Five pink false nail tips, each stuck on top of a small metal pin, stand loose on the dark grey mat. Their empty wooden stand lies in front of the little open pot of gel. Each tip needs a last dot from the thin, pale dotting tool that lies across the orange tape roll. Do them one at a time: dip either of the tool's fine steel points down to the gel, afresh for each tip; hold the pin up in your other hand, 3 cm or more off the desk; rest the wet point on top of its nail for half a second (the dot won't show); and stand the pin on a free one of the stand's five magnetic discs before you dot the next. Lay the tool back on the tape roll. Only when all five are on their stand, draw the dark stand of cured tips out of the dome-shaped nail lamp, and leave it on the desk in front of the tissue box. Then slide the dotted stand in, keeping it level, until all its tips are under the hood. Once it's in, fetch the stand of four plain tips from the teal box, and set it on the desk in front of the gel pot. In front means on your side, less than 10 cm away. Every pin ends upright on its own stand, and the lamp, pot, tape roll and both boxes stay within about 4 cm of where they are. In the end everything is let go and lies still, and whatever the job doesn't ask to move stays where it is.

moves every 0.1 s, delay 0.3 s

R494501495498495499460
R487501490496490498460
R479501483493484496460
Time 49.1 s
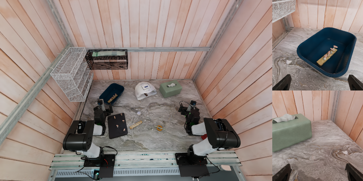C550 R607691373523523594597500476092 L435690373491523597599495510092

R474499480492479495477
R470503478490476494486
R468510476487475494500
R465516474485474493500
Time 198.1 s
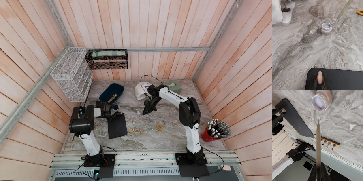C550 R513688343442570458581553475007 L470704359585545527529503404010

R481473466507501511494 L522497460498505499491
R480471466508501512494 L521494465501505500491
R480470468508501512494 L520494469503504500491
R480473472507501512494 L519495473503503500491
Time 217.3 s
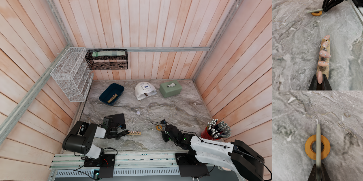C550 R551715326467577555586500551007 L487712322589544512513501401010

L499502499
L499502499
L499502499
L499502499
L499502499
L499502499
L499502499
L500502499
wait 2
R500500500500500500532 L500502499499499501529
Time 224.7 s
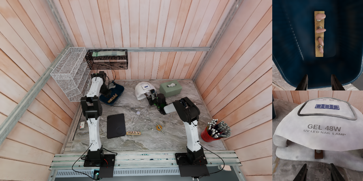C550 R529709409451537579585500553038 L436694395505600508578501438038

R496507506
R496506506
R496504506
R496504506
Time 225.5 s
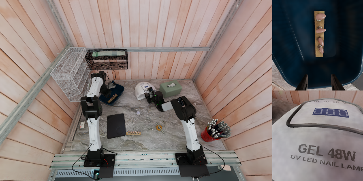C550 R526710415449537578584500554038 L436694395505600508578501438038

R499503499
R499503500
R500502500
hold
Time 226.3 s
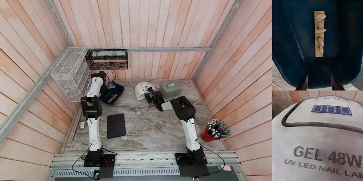C550 R526712415450539577584500554038 L436694395505600508578501438038

R500499500500500500463
R500499500500500500463
R499499500500500500484
R500499500500500500484
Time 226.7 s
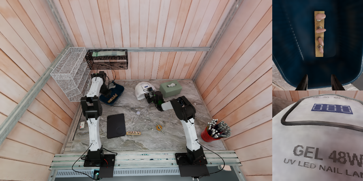C550 R526712415450539577584500554028 L436694395505600508578501438038

R500499500500500500484
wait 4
R500498500
R501497499
R502494497
R503492495
R510491484
R516489474
R522488465
R525486464
R526485463
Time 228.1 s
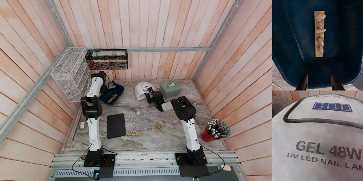C550 R527712412450540577584500555017 L436694395505600508578501438038

R526484463503500501490
R519484472504500502490
R518483473505500502490
R520483471505500502490
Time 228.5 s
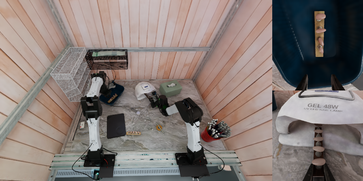C550 R536712398451543575584501554017 L436694395505600508578501438038

R520483471505500502490
R525482473506507502490
R528481476507513503490
R522479485507512503490
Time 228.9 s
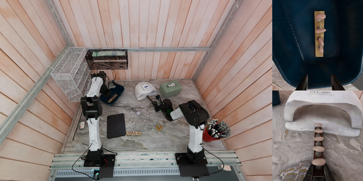C550 R542712390451545575584501554017 L436694395505600508578501438038

R524477494508517503490
R525476500508522504490
R529480497507526503490
R529482495506528503490
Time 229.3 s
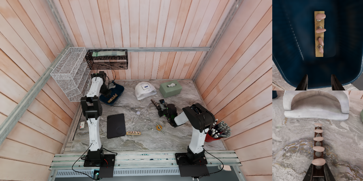C550 R549712381458546578588501547017 L436694395505600508578501438038

R531481497507530503490
R533481497507531504490
R535482496507532504490
R536484494506532504490
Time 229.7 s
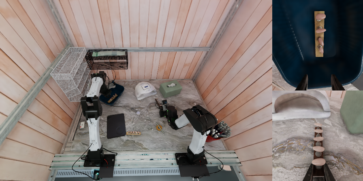C550 R556711379476546586596499528017 L436694395505600508578501438038

R537487492505532503490
R537490490504532502490
R537492489503532502490
R537492490503532502490
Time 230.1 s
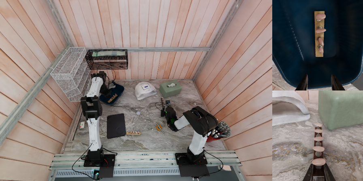C550 R564709378499543590600499502017 L436694395505600508578501438038

R535489493504533502490
R534488495505533502490
R532489497504532501490
R531492498503532500490
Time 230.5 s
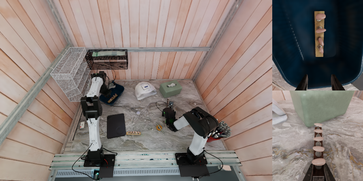C550 R573709376523543587597498475017 L436694395505600508578501438038

R525498510502530499490
R520504518501527498490
R517509514500521497490
R515511509499515497490
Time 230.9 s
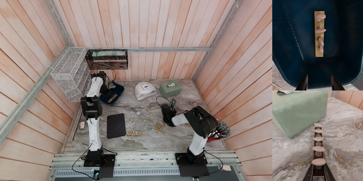C550 R579706379545542579587502450017 L436694395505600508578501438038

R512509505500511497490
R508508508500509497490
R506506508501507497490
R507504506501506497490
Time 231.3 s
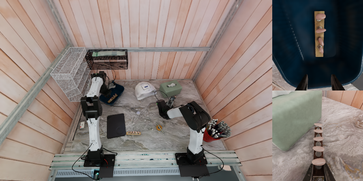C550 R580709386556542571578502437017 L436694395505600508578501438038

R508501502502506496490
R508502500502506496490
R507504500502505497490
R507505500502505497490
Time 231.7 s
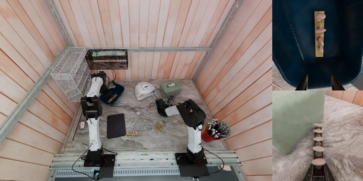C550 R579711390558543569576502435017 L436694395505600508578501438038

R507506500502505497490
R507503500503505498490
R507500499503504498490
R507500498502504498490
